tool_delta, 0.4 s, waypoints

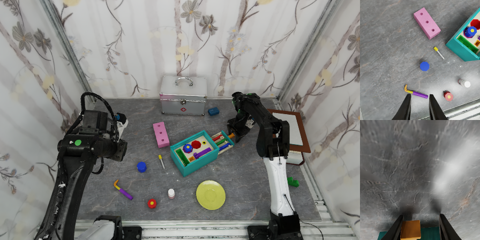R 285 864 583, -10 98 -16, 50 -9 -86, 49. L -211 618 368, 17 85 49, 95 0 -32, 25. Camera 881, 0 78 63, 100 0 0

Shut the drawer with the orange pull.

R502487492509503498501 L500500500500500500501
